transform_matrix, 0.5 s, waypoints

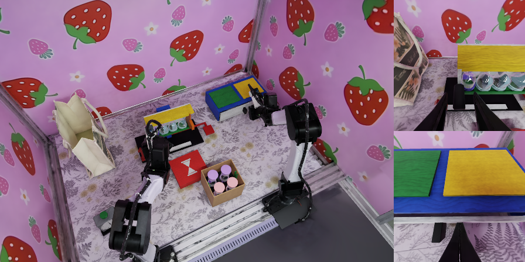R 461 -414 44, 80 -1 -60, -1 -100 -1, 0. L 418 122 178, 94 -7 -34, -7 -100 0, 45. Camera -185 196 1096, 50 -24 -83, -43 -90 -1
right matrix: 0.600 -0.011 0.800 0.461 -0.011 -1.000 -0.005 -0.414 0.800 -0.006 -0.600 0.044; gripper: 0.000
left matrix: 0.344 -0.071 0.936 0.418 -0.023 -0.997 -0.068 0.122 0.939 0.002 -0.345 0.178; gripper: 0.045

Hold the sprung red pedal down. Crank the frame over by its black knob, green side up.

right matrix: 0.631 -0.040 0.775 0.430 -0.044 -0.999 -0.016 -0.404 0.775 -0.025 -0.632 0.067
left gripper: 0.046
